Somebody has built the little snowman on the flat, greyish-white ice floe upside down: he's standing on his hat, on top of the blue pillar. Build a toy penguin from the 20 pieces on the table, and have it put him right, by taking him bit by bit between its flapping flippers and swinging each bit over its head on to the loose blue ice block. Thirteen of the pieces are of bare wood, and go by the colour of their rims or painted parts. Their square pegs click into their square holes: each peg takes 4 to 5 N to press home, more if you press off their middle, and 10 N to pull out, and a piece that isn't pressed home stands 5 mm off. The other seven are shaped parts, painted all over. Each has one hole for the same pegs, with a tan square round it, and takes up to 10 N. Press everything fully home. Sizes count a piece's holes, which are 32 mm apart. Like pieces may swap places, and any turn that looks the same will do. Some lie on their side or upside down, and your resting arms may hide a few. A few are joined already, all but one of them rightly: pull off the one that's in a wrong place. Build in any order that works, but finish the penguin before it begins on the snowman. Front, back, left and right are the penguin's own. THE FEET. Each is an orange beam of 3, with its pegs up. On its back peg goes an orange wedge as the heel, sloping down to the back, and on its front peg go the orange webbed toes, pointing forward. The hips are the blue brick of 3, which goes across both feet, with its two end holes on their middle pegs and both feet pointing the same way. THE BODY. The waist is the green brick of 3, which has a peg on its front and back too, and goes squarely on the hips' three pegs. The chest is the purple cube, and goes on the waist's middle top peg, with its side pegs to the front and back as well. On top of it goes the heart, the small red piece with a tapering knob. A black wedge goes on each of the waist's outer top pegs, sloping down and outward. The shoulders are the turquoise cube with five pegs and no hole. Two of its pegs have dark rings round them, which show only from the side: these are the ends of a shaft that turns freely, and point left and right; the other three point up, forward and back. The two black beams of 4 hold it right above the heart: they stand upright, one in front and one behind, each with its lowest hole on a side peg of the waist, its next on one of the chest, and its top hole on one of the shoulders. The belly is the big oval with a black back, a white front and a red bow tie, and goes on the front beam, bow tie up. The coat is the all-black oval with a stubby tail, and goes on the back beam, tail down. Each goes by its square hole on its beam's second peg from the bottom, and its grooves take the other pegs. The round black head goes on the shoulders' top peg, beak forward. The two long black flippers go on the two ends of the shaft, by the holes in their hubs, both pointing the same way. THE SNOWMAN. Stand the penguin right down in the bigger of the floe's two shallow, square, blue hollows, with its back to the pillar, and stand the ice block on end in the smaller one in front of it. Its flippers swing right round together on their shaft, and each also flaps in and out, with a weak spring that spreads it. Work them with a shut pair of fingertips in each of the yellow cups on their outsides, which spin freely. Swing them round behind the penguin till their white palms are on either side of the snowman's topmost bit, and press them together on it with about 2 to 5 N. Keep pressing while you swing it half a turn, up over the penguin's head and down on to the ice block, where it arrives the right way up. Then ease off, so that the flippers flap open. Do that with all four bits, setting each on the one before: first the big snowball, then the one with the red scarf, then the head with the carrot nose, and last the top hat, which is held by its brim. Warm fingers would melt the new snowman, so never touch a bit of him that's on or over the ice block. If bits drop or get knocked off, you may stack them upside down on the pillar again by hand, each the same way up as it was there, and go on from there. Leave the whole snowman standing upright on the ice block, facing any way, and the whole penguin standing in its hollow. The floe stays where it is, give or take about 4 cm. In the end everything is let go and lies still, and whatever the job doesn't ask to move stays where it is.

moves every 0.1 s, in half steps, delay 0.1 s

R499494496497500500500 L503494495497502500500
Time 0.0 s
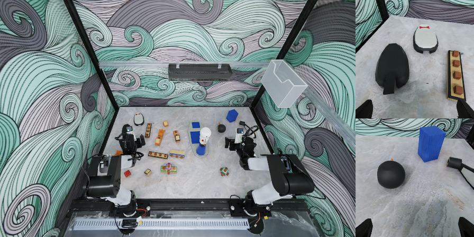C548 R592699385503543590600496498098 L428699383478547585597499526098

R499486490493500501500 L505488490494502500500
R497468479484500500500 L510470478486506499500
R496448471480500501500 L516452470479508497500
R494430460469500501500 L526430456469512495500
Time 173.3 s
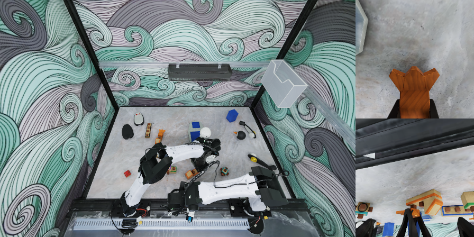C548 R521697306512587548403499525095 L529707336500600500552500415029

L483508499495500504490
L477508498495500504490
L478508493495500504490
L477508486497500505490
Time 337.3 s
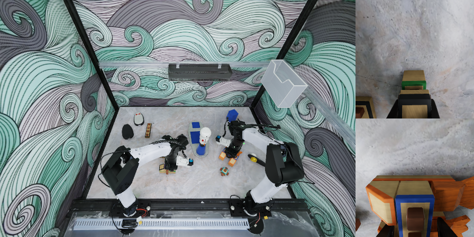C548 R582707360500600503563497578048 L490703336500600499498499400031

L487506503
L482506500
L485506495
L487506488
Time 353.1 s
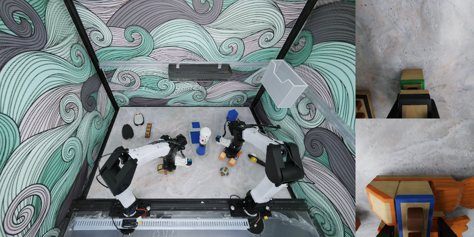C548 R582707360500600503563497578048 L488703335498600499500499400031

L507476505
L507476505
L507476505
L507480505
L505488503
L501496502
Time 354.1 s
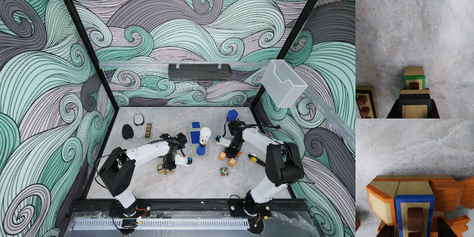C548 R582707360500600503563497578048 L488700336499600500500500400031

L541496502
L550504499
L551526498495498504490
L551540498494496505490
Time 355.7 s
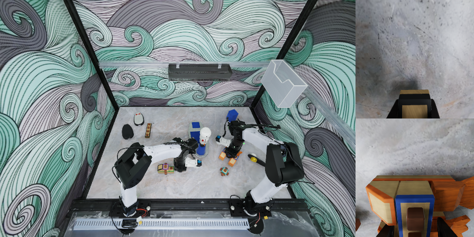C548 R582707360500600503563497578048 L502709336500600501500501400031

L500542497
L497536497
L499530498
L497528497
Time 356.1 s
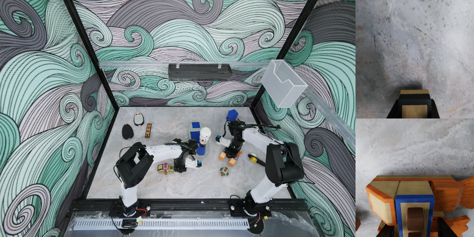C548 R582707360500600503563497578048 L502711337500600501500501400031

L496528495
L496528495
L495528494
L495528494
L495528494
L495526494
L495526494
L496522495
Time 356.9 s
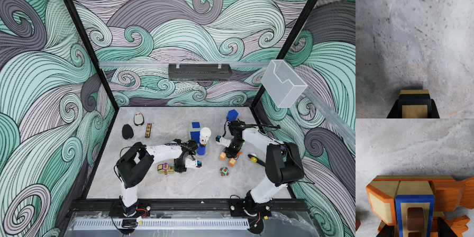C548 R582707360500600503563497578048 L502712336500600501500501400031

L497518497
L499516498
L497516497
L497516497
L497516497
L497516497
L497516497
L497516497
L497514497
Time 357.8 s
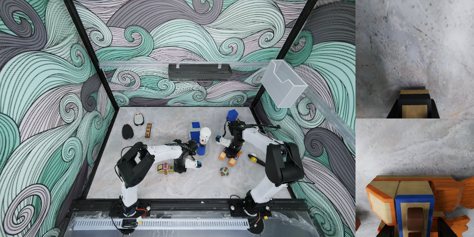C548 R582707360500600503563497578048 L502713336500600501500501400031

L499508498
hold
hold
L500502500500500500518
L500502500500500500518
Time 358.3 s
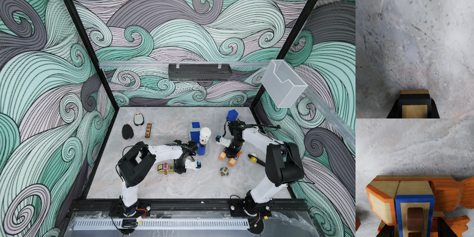C548 R582707360500600503563497578048 L502714336499600500500500400031

L500502500500500500516
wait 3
L503500497
L507500499
L510498499
L513496500
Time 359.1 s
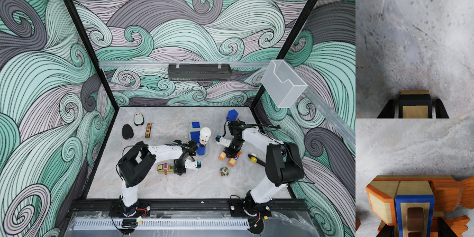C548 R582707360500600503563497578048 L502714336499600500500500400047

L513496500
L510496499
L508496501
L507496502
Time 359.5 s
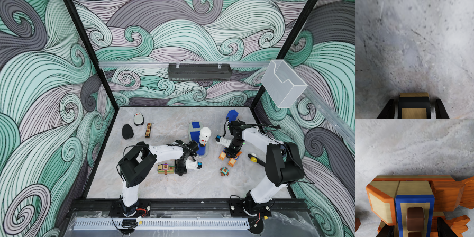C548 R582707360500600503563497578048 L503714336499600500500500400047

L507496502
L507496502
L507496502
L507496502
L507496502
L506496500
L503496500
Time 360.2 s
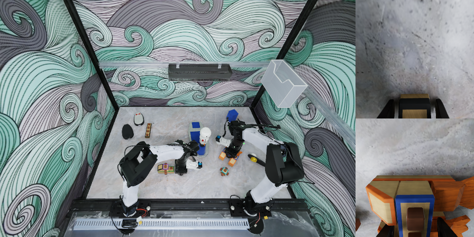C548 R582707360500600503563497578048 L503714336499600500500500400047

hold
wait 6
L500498500500500500460
L500498500500500500460
L500498500500500500471
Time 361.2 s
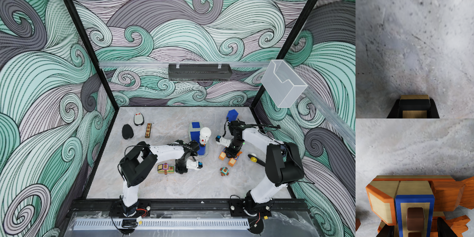C548 R582707360500600503563497578048 L504714336499600500500500400030

L500498500500500500471
L500498500500500500471
L499486498
L497476500
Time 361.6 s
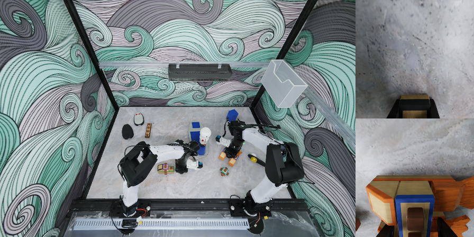C548 R582707360500600503563497578048 L504714336499600500500500400031

L496456498
L492442499
L473424497
L459414496
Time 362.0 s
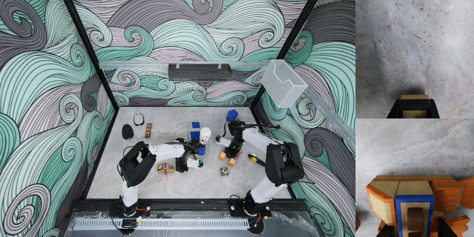C548 R582707360500600503563497578048 L504711336498600500500500400031

L435404492
L418402494500498500490
L428432493
L447464490
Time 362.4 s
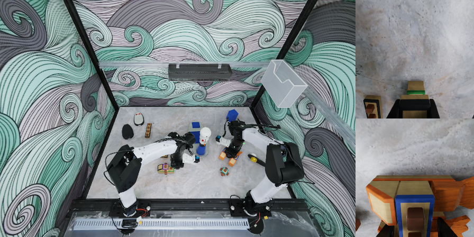C548 R582707360500600503563497578048 L496696336500600501503501400031

L467492492498506504490
L477510491497506505490
L479516494
L482520494
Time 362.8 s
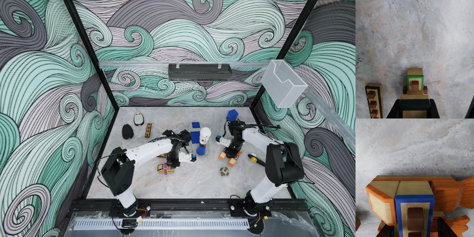C548 R582707360500600503563497578048 L493693336499600500502500400031

L485518497
L489512502
L493508504
L493506504
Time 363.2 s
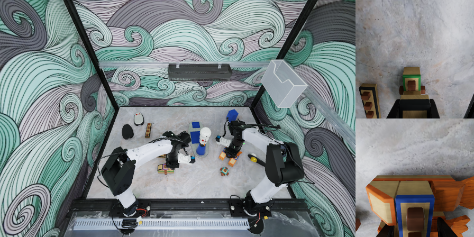C548 R582707360500600503563497578048 L492695335498600499502499400031

L493506504
L493506504
L491506502
L491506502
L491506502
L491506502
L491506502
L493504504
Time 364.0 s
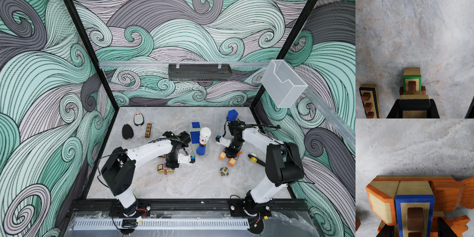C548 R582707360500600503563497578048 L491695335498600499502499400031

L495500504
L498496504
L500496503
L498496501
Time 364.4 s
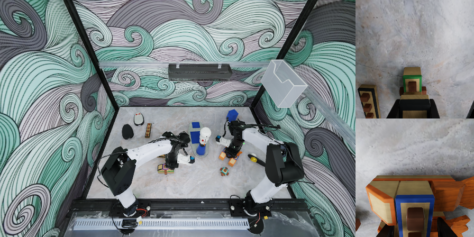C548 R582707360500600503563497578048 L491696335498600499501499400031

L497496503
L498496501
L498496501
L498496501
L498496501
L498496501
L495500504503498497490
L493506504
L491512505
L494514505
L498514507
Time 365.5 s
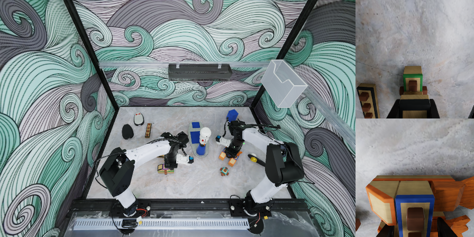C548 R582707360500600503563497578048 L490697335499600500502500400031

L500514506
L501514504
L503514503
L503510503
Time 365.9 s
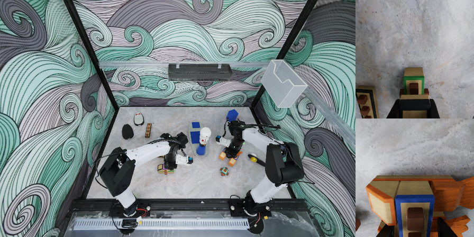C548 R582707360500600503563497578048 L489699336499600500502500400031

L503506503
L501506502
L498506501
L498506501
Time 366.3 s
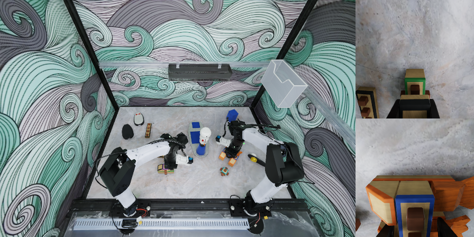C548 R582707360500600503563497578048 L490699336500600501502501400031

L499506498
L499506498
L497506500
L500504500
L500504500
hold
L500504500
hold
L500504500
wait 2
L498508501500498503490
L497512500498498504490
L497516500
L496518498
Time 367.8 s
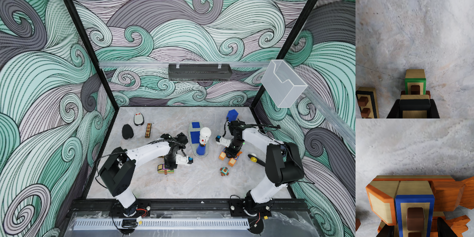C548 R582707360500600503563497578048 L490700336500600501502501400031

L497514500
L500510500
L500508500
L500506500
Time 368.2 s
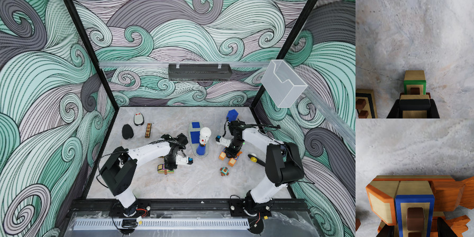C548 R582707360500600503563497578048 L489701336499600500502500400031

L499506498
L497506500
L499506498
L499506498
L497506500
L497506500
L499506498
L499506498
L499506498
L496510498
L496516498497500503490
L495518497
L497518497
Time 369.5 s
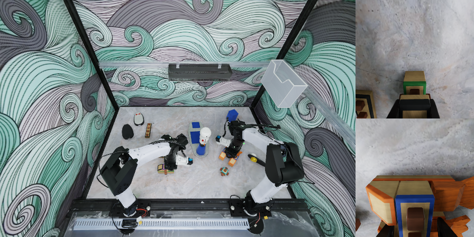C548 R582707360500600503563497578048 L489702336499600500502500400031

L499516498
L500516500
L499514498
L499510498
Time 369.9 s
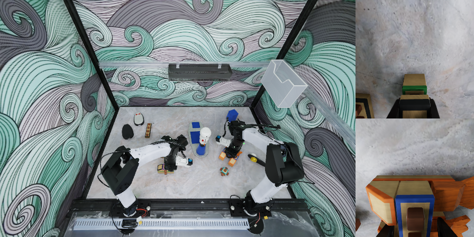C548 R582707360500600503563497578048 L489704336498600500502500400031

L499506498
L499504498
L499504498
L499504498
L499504498
L499504498
L499504498
L499504498
L499504498
hold
L499508498
L499510498
L495518494497500503490
L489522491494500505490
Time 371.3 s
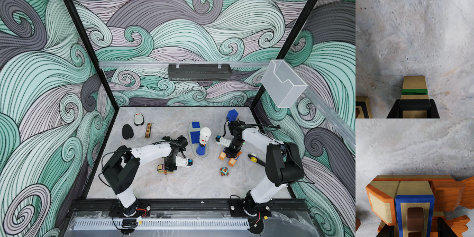C548 R582707360500600503563497578048 L489706336498600500502500400031

L487524488492500507490
L484528485491500508490
L484528485491500505490
L486528483490500504490
L486528483492500507490
L487528485495500507490
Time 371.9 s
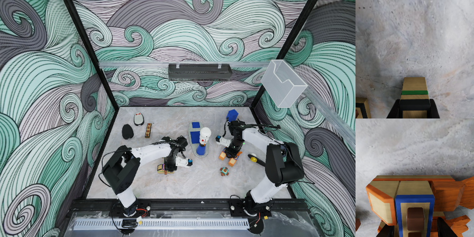C548 R582707360500600503563497578048 L489706336499600500502500400031

L485528486495500510490
L484528485495500512490
L484528485492500512490
L484528485489500512490
L484528485488500510490
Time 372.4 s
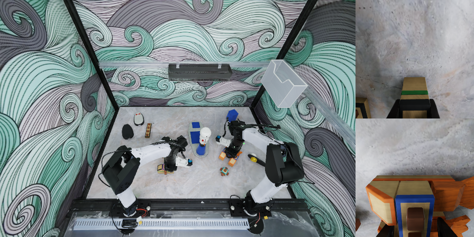C548 R582707360500600503563497578048 L489706336499600500502500400031

L484528485487500509490
L484528485491500508490
L486528483492500509490
L488524486495500507490
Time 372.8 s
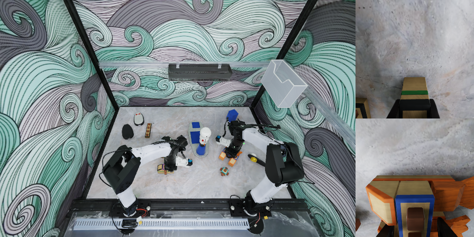C548 R582707360500600503563497578048 L489706336499600499502499400031

L491518489497500505490
L495508494500500503490
L500498500501500502490
L500492500
L500484500
L500488500
L500492500
L500492500
L500492500
L500492500
L500492500
L500492500
L498492501
L498492501
L501492502
L503492503
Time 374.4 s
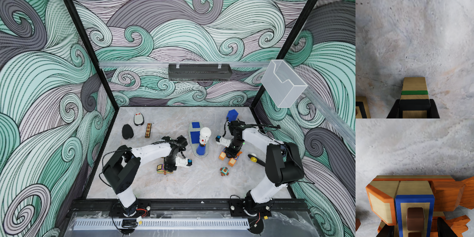C548 R582707360500600503563497578048 L488706335497600499502499400031

L504492505
L505492503
L505492503
L505492503
L505500503
L505506503
L505504503
L505502503
L505502503503500497518
L505504503503500497518
L504502505503500497516
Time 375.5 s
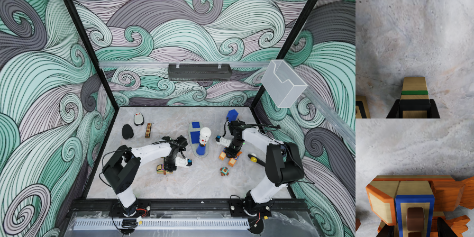C548 R582707360500600503563497578048 L488706335497600499502499400039

L505504503
L505504503
L505504503
L505492503
L507480502
L505458503
L504438502
L494426500502496496500
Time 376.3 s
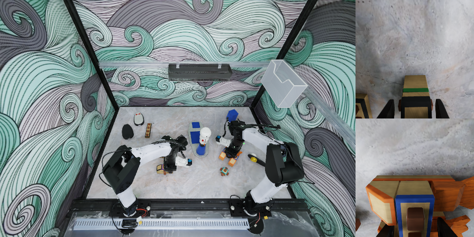C548 R582707360500600503563497578048 L488704336496600499502499400047

L480422496502494496500
L450414488500486497500
L424406486500478497500
L409420484499474498500
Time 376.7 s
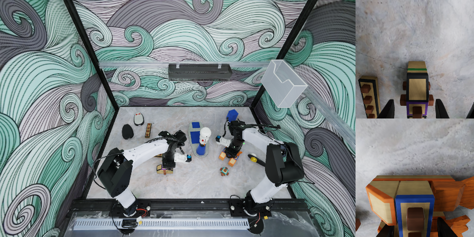C548 R582707360500600503563497578048 L485694336497600500506500400047

L406438480499474498500
L411458479497476500500
L408478476496478498506
L407490475494480500506
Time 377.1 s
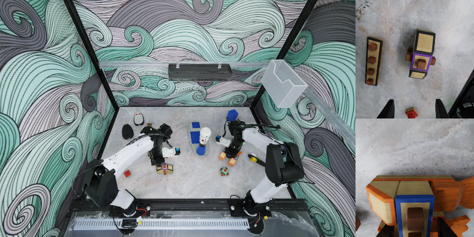C548 R582707360500600503563497578048 L471684336498600501523502403048

L408496474496480498500
L439496479497490497500
L440498480500490497500
L435500483500488497500
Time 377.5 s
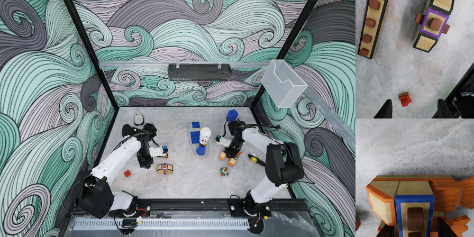C548 R582707360500600503563497578048 L457684334497600499536500407052

L418502481500482497500
L439500484500490497500
L443508483500492497500
L439518484500492497500
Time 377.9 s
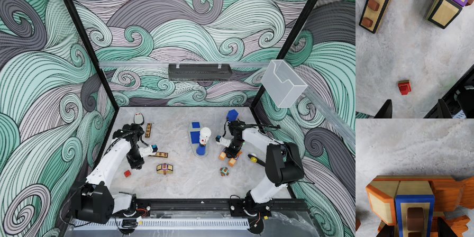C548 R582707360500600503563497578048 L445685332498600499548500412052

L425524483500486497500
L428536491505488496500
L439542497509492498500
L450546501509496498500
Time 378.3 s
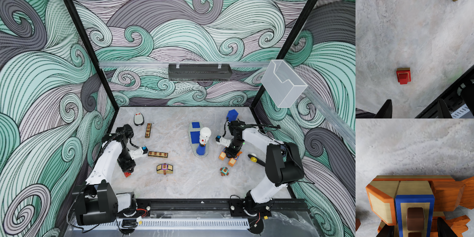C548 R582707360500600503563497578048 L434688329498600495557497418052

L465534509511500498500
L475530514511502501500
L482530513510504499500
L487532509507502499500
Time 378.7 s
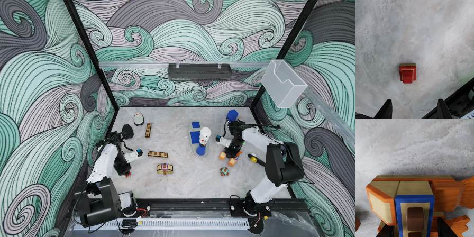C548 R582707360500600503563497578048 L427696328499600496561498421052

L487528509507502499500
L491522511507502499500
L495520510507502499500
L497520508504504499500
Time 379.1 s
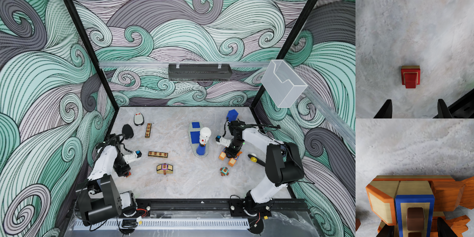C548 R582707360500600503563497578048 L425699328499600497562498422052

L498520504
L498520504
L498514504
L500508506
